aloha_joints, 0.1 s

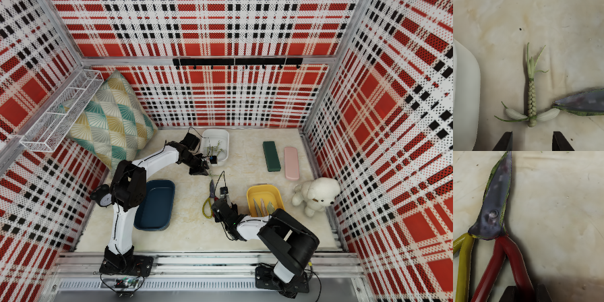R joints 52 96 32 17 21 28, 271 -51 14, 66 28 -70, 29 -95 -10, 14. L joints -23 127 100 -44 27 62, 430 43 55, 8 -53 -85, -100 -4 -8, 29. Camera -72 -103 892, 61 5 -79, 8 -100 0
[-0.399, 2.225, 1.743, -0.760, 0.467, 1.081, 0.33, 0.913, 1.682, 0.555, 0.290, 0.363, 0.495, 0.16]

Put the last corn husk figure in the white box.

[-0.432, 2.275, 1.749, -0.673, 0.439, 1.020, 0.33, 0.913, 1.678, 0.550, 0.291, 0.363, 0.494, 0.31]
